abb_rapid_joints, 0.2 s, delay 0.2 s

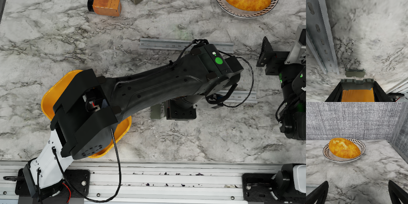R joints -2 88 12 66 0 1, 369 -314 111, 98 -3 -18, -3 -100 0, 92. L joints -61 131 110 -85 -8 23, 200 -16 50, -1 30 -95, -100 -7 -1, 46. Camera 7 -6 712, 30 6 -95, 2 -100 -5
T_ROB_R: MoveAbsJ [-1.6,88.4,12.4,65.9,0.4,0.7], vmax, fine, tool0;
T_ROB_R: g_MoveTo 91.8;
T_ROB_L: MoveAbsJ [-61.1,130.7,109.9,-85.1,-7.6,23.3], vmax, fine, tool0;
T_ROB_L: g_MoveTo 46.4;

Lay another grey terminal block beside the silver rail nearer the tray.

T_ROB_L: MoveAbsJ [-62.1,134.8,113.5,-85.1,-8.5,28.1], vmax, fine, tool0;
T_ROB_L: g_MoveTo 35.8;
